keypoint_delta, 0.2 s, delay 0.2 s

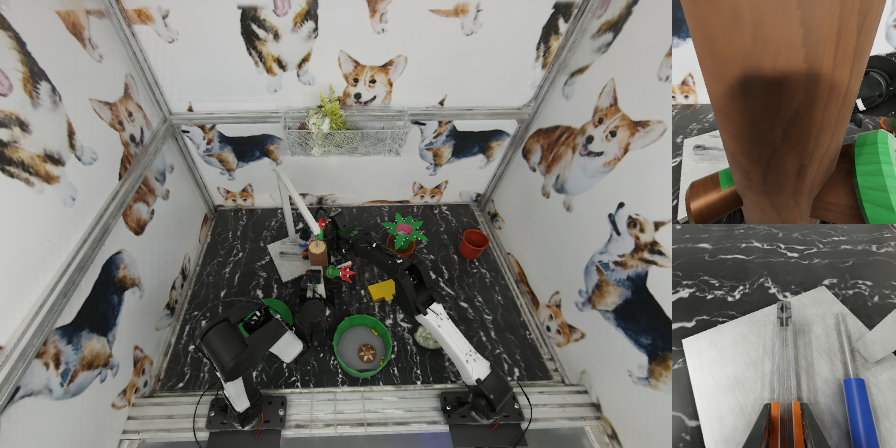R -115 857 608, -83 56 5, 2 -6 100, 20. L -55 759 461, 5 7 100, 100 -1 -5, 50. Camera 893, -1 75 66, 100 1 0

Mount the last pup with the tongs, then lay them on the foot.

R500509500502502505502502496 L500500500489500500511500499
